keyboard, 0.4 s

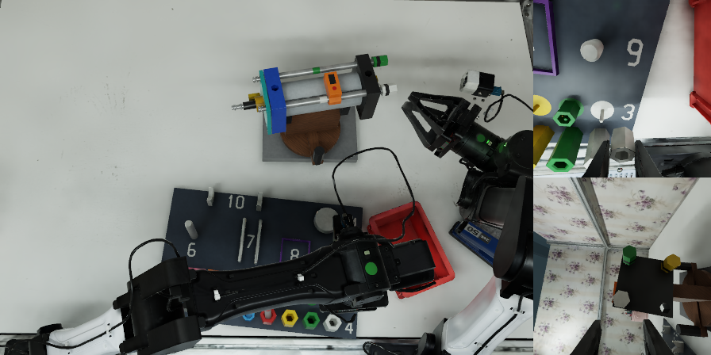R 247 808 423, -81 -7 58, -2 100 8, 35. L 142 926 131, 9 100 -1, 99 -9 7, 20. Camera 990, 1 94 34, 100 -1 0

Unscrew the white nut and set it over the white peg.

L> a1 w1 x20
